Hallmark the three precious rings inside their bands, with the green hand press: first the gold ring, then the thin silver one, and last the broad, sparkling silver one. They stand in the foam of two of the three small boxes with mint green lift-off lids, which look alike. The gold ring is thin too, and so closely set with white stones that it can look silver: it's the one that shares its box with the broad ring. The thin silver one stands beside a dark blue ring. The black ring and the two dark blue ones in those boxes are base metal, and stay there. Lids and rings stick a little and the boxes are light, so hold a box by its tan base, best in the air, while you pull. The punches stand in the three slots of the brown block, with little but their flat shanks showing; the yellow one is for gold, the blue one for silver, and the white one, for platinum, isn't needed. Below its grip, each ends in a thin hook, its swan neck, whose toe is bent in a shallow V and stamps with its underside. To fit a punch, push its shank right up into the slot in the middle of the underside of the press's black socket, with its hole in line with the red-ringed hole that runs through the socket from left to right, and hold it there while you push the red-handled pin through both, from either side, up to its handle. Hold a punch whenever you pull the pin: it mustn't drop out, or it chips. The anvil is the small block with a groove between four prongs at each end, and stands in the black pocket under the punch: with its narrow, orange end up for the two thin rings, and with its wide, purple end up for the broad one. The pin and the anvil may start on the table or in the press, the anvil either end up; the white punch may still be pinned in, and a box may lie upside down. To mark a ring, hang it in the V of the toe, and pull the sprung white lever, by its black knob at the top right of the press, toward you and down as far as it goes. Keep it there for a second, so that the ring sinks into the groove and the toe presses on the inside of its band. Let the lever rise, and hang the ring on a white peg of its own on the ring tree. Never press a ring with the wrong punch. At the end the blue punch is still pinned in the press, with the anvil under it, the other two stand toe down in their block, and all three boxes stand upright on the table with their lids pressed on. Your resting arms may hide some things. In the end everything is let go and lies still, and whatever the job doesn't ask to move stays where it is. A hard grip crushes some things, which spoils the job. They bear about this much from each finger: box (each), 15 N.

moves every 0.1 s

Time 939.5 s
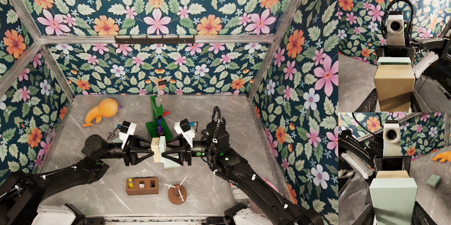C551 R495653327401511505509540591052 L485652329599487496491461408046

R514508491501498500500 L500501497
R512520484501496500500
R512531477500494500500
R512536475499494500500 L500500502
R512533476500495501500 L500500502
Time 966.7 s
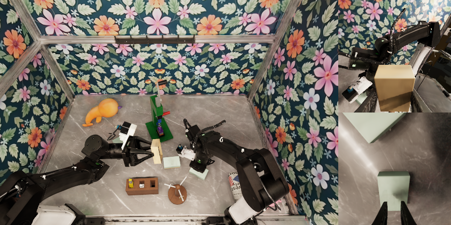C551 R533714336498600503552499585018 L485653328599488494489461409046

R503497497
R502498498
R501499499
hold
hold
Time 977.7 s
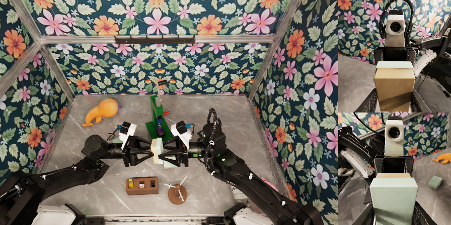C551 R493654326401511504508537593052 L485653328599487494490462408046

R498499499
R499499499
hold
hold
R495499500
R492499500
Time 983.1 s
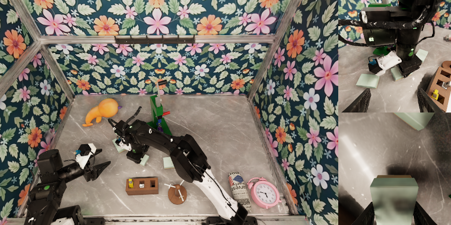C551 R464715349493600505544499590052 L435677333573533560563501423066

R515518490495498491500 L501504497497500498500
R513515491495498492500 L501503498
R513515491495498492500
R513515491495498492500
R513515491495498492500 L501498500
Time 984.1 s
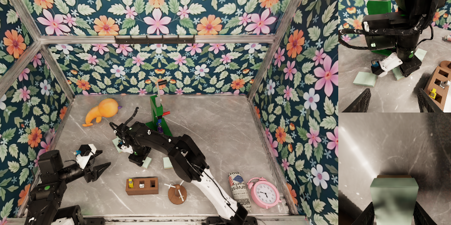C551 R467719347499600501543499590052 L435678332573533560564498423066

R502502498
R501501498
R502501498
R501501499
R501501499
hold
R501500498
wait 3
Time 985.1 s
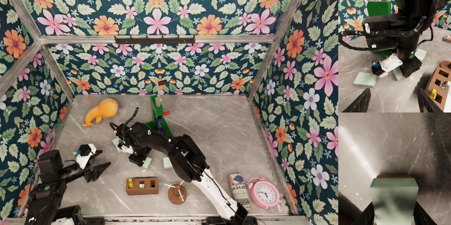C551 R467719347499600501543499590052 L435678332573533560564499423066

hold
R501500499499499499517 L500500500500501501495
R501500499499499499517 L500500500500501501495
R500499500500500500510 L500500500500500500495
R497499502 L500499500500500500495
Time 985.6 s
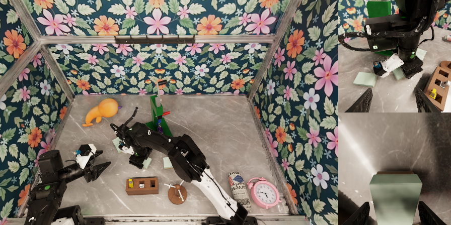C551 R468720346501600500543500590068 L435678333573533559563498423061

R496499503 L500499500501500500495
R495498503 L500499500501500500495
R495498503 L500499500501500500495
R495498503 L500499500500500500495
R496498503 L500499500500500500495
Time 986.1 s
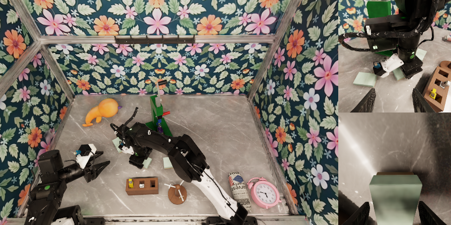C551 R468720346501600500543500590068 L435678332573533559563498423052

R496498502 L500499500500500500495
R497498502 L500499500500500500495
R498498501 L500499500501500500495
R498499501 L500499500500500500495
L500500500500500500495
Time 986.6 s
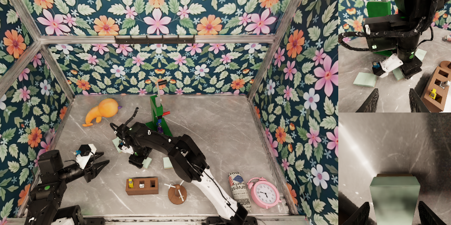C551 R467720347500600501543499590068 L436678332573533559563499423043

L500500500500500500495
L500500500500500500495
L500500500500500500495
L500500500500500500495
L500500500500500500495
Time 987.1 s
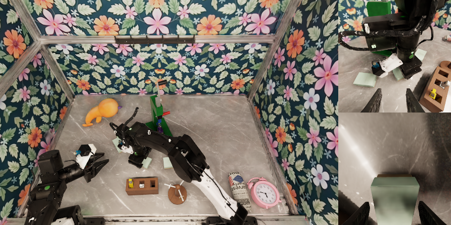C551 R467719347500600501543499590068 L436678332573533559563499423034

L500500500500500500495
L500500500500500500495
L500500500500500500495
L500500500500500500495
hold
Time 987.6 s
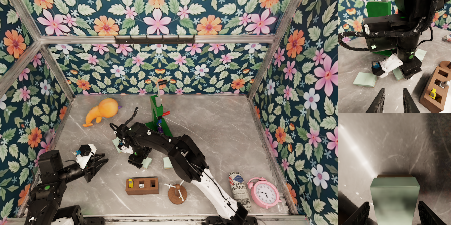C551 R467720347500600501543499590068 L436678332573533559563499423026

hold
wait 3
R501487500
R502473500500499499500
R504459506505495500500
R507452511510492500500
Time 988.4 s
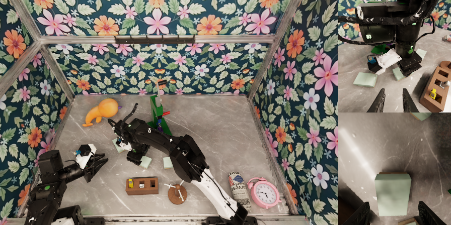C551 R465714348498600502542499591068 L436678332573533559563499423025

R523446512516487499500 L505502513496493503500
R533430514521484500500 L509503525492485505500
R539416519525482503500 L513503540491476506500
R538412526528481506500 L506500553491465506500
R539420531528481507500 L506500558493459505500
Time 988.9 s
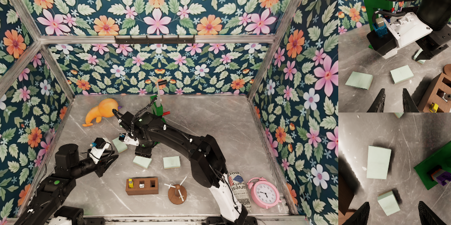C551 R477691351495597524522478595068 L445681339565545561570494429025

R541430533527482505500 L507498557496457504500
R540434536527481505500 L511498552499456502500
R537434537528480506500 L513497549502455502500
R534432541531479507500 L516498546505453502500
R531430544534478508500 L519497544509451501500
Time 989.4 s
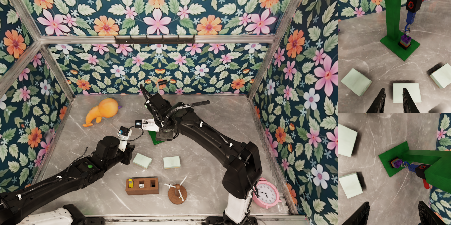C551 R494670364481585548505452587068 L460687353534558574592496461025

R524430549536477509500 L523500542513450501500
R518430553539475509500 L526503538517450501500
R508433559541475508500 L530505537522453501500
R501436562542475508500 L532507535525455502500
R488447561539476507500 L528511536526460502500
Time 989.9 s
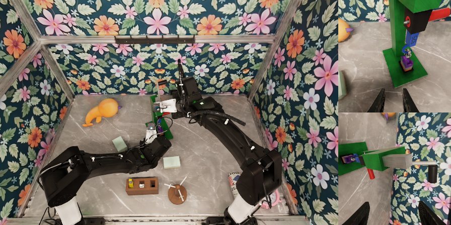C551 R504652386460559570493422562068 L484694368495547588600500506025

R479460560536478507500 L524514536525465503500
R476479552528482505500 L514513530521472504500
R478483543523485504500 L510511524518478504500
R486473525518490505500 L499504511513485505500
R492462513516494505500 L492500502509489505500
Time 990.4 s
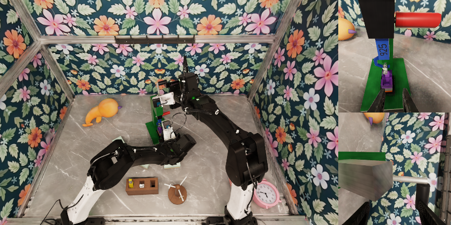C551 R497656403446545571485412545068 L495701380473531591595494530025

R498461506514497505500 L487499496506492506500
R499463505513498505500 L489499496504494506500
R500469504510498505500 L490500496504495507500
R501473503509499504500 L491501496503495507500
R502476502507500503500 L492501497503496506500
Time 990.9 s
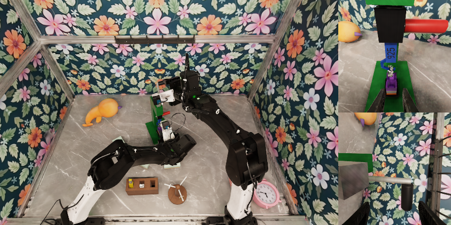C551 R496652404443539573486409538068 L494700380470528591594495533025

R503481501506500502500 L495502497502497505500
R502486499504500502500 L497502498501498503500
R502490498 L498501499
R502492497
R501496497
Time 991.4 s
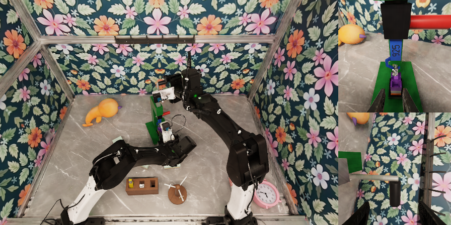C551 R497647405442533575488406533068 L492701379466525591593499536025

R501500498
R500504499
R500506500
R500506500
R500506500
R500506500
R500506500
R500506500
R500506500
R500506500498500499492
R500505500498500499492
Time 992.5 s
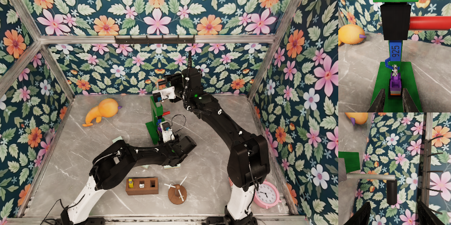C551 R497646405442533575488406532063 L492701379466525591593498536025

R500505500498500499484
R500504500498500500484
R500503500499500500485
R500502501499500500493
hold
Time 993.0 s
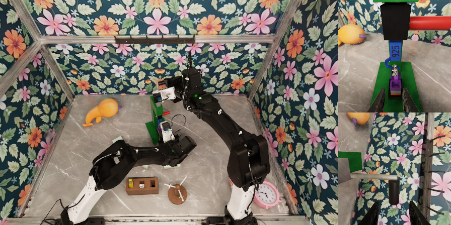C551 R497646405443534574488407533041 L492701379466525591593498536025

hold
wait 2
R494503508
R489506514
R485508519
R484509521
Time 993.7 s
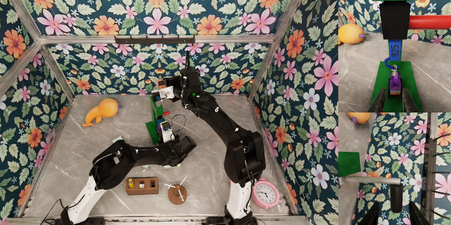C551 R495649408443535574488407535041 L492701379466525591593498536025

R489505514
R492499507
R494494502
R495493502
R495493502
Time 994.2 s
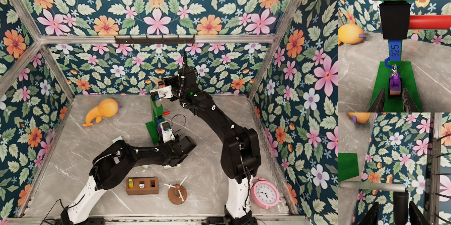C551 R494651410442535574488407535041 L492701379466525591593498536025

R496495502
R497498502
R499501502
R500501502
hold
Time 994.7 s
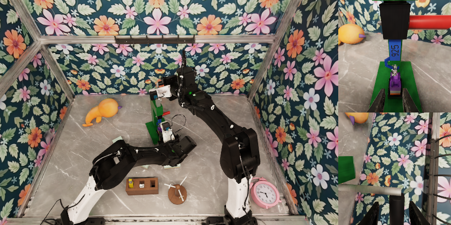C551 R493650411443535574488407534041 L492701379466525591593498536025

hold
R500499500501500500494
R500500500500500500494
R500501500500500500488
R500501500500500500488
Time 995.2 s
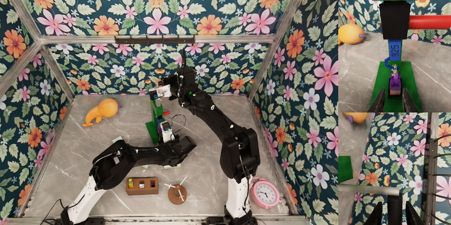C551 R493649411443534575488407534029 L492701379466525591593498536025

R500501500500500500488
R500502500500500500488
R500502499500500500488
R500502499499500500490
R500502499499500500494
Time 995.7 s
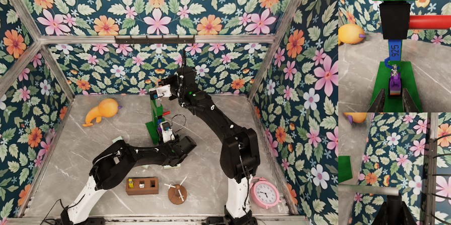C551 R493649411443534575489406533018 L492701379466525591593498536025

R500502499499500500494
R500502499499500500494
R500502499499500500504
hold
R500502500
R500502500
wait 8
R504500490
R508499480
R513500470501500500500
R516501462
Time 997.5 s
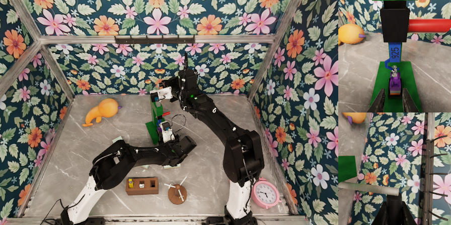C551 R495649407442531576490405531018 L492701379466525591593498536025

R516507460
R516511461
R514514467
R512516471
R510517476
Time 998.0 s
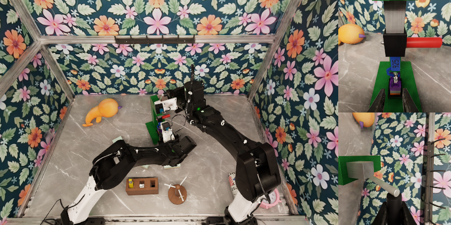C551 R499652395442531576490405531018 L492701379466525591593498536025

R509519477
R508521479
R507523482
R506526486497500498500
R505528488495500498500
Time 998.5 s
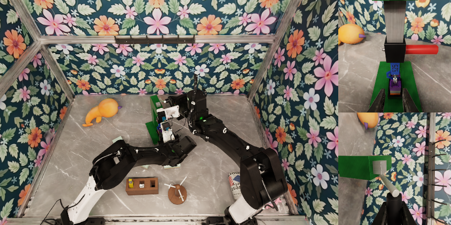C551 R501657391442528576491404528018 L492701379466525591593498536025

R504526490494500497500
R503524491493500497500
R503523492493500497500
R503523492493500497500
R503523492492500496500
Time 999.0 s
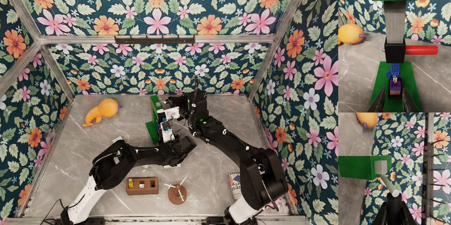C551 R501657391442527577491404527018 L492701379466525591593498536025

R503523492492500496500
R503522492492500496500
R503520494493500497500
R502517496494500497500
R501512498496500498500
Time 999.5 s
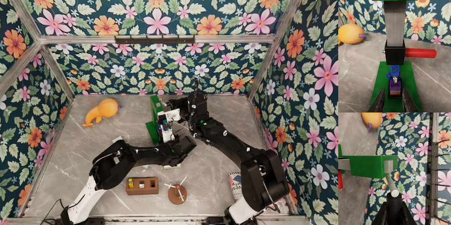C551 R502660389442530576490405530018 L492701379466525591593498536025

R501510499497500498500
R500510499497500498500
R500510499497500498500
R501510499497500498500
R500510499497500498500
R500510499497500499500
R501510499497500499500
R501510499497500498500
R500510499497500498500
R500510499497500499500
R500509499497500499500
R501509499497500498500
R500509499497500498500
R500509499497500498500
R501509499497500499500
R501509499497500499500
R500509499497500498500
R500509499497500498500
R501504499497500499500
R500499499497500499500
R500495501497500498500
R499491503497500498500
R496483511497500498500
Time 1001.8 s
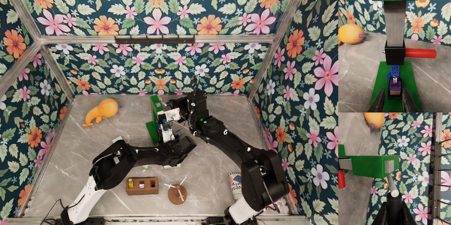C551 R502660389443535575488407534018 L492701379466525591593498536025

R492476519
R488470529
R484468538504499501500
R482474544505499502500
R481482546504499502500
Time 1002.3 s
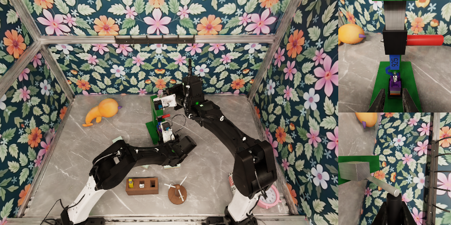C551 R498650400443536574488407536018 L492701379466525591593498536025

R483490542504500501500
R485496538503500501500
R491499525
R495499514
R497499506
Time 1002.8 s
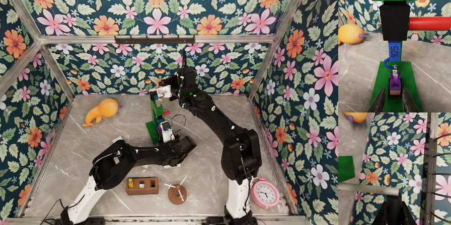C551 R493649410443534575489407534018 L492701379466525591593498536025

R498499505
R498499505
R498498505
R498498504
R499498503
R500498502
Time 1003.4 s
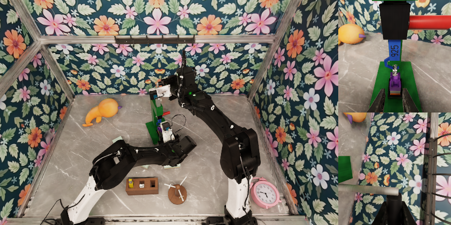C551 R493649411443534575489406534018 L492701379466525591593498536025

R500498501
R500498501
R500498501
R500498501
R500498501
R500498501
R500498501
hold
R500498501
R500498501501499500523 L498498507
R500499500501499500523 L496496514500501500500
R500496500502499500514 L496497516
R500488500504500501500 L494499518
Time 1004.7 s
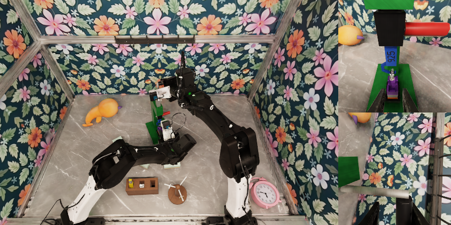C551 R493652411443537574488408537040 L493699382467524591594497535025

R505485493504500501500 L492503517
R511482485504500501500 L492506515
R515480480504500501500 L494507509
R517477475 L496509505
R514479481 L497509502498501502500
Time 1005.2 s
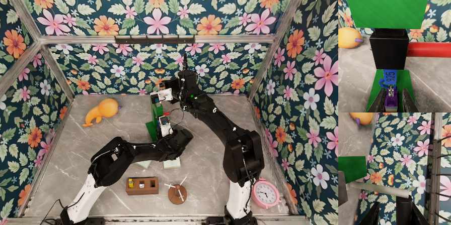C551 R494652407443536574487408536040 L491698386467523591593495535025

R511479487503500501500 L497510501498501502500
R509479493504501501500 L497510500497501502500
R509479494504501501500 L496510500497501502500
R509479494504501501500 L496510500497501502500
R508479494504501501500 L496508500
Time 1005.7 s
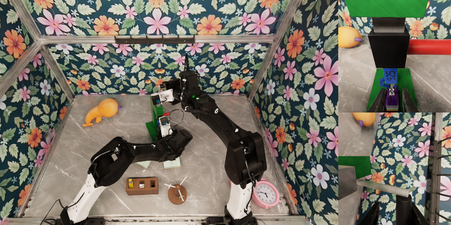C551 R496651405442538572487408537040 L491700386467525591594497534025

R508480495504502501500 L498504501
R505482498505502502500
R502485500505501502500
R499487502505500502500
R498486503505500502500
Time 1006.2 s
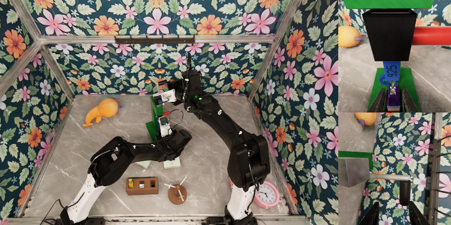C551 R498650403443539572486408538040 L490700386468525591594498534025

R498485503505500502500
R498486503505500502500
R498487503504500502500
R498489502503500502500
R499492501
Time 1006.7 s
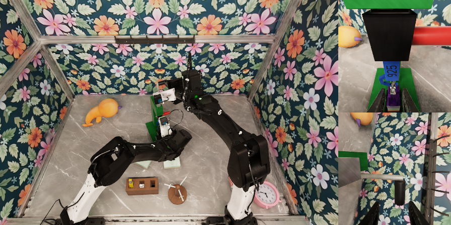C551 R497648404442536574488407535040 L490700386468525591594498534025

R499493501
R499495500
R499496500
hold
hold
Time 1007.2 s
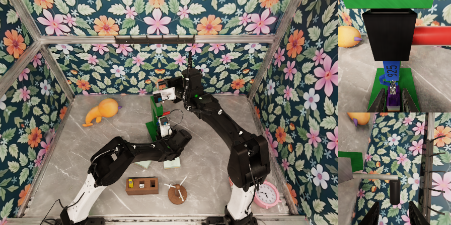C551 R497647404442534574488407534040 L490700386468525591594498534025

hold
L500500500500500500495
L500500500501500500495
L500499500501500500490
L500500500500500500490
L499501499500500500492
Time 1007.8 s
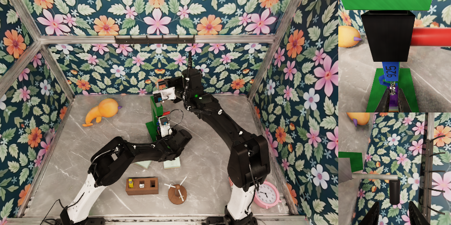C551 R497647404442534574489407534040 L490700386468525591594497534011

L499501499500500501494
L499501499500500501495
L499501499500500501495
L499501499500499501495
L499501499499499500495
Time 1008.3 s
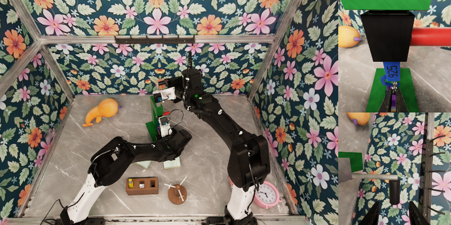C551 R497647404442534574489407534040 L490700386468525591594497534007

L499501499499500500505
hold
hold
hold
L500497500
L500493500
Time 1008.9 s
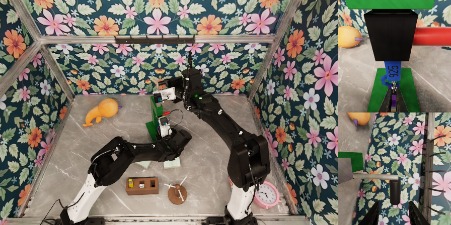C551 R497647404442534574489407534040 L490700386467525591594498534007

L501493500
L501493500
L502493500
L502492501
L502492501
L502492501
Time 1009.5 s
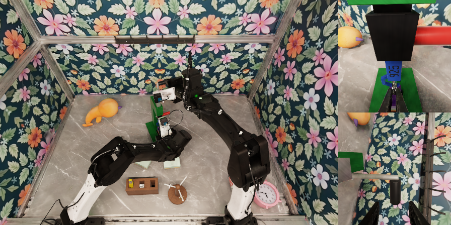C551 R497647404442534574489407534040 L490701386467525591594499535007

L502492501
L502492501
L503492501
L502493501
L502494501
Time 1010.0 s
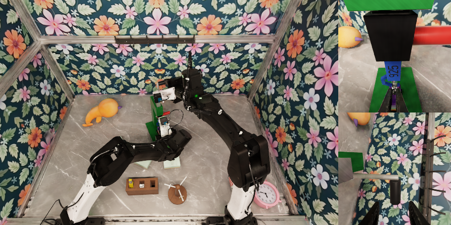C551 R497647404442534574489407534040 L490700386468526591594499534007

L501494501
L501495501
L501495501
L500495501
L500495501
L500495501
L500495501
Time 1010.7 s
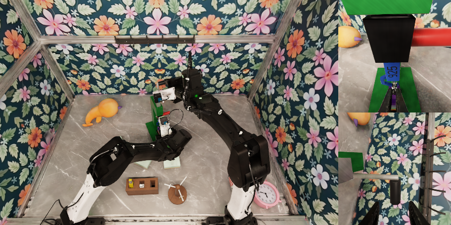C551 R497647404442534574489407534040 L490700386468527591594499533007

L500496501
L500497501
hold
hold
hold
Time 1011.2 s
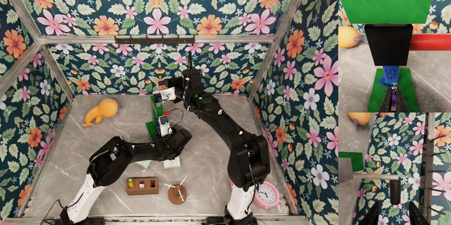C551 R497647404442534574489407534040 L490699386469526591594497533007

hold
L503499502
L507499503
L510500504
L510507503499499503500
L510514502498499505500
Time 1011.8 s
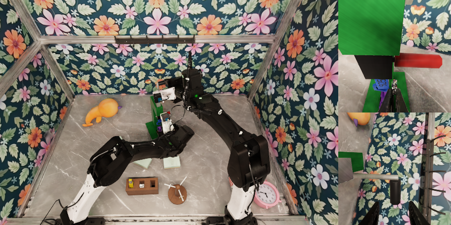C551 R497647404442534574489407534040 L493695388469526592594494533007

L512514504499499504500
L509519500498499505500
L505528495496499507500
L503534486494499508500
L503535479493499508500
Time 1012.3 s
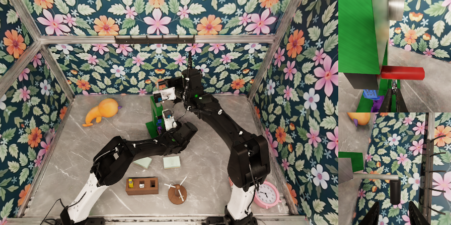C551 R497647404442534574489407534040 L496691390468523592593490535007

L513536468489502504500
L522538460486506499500
L521539455478509492500
L515542452470511486500
L510535452464511479500
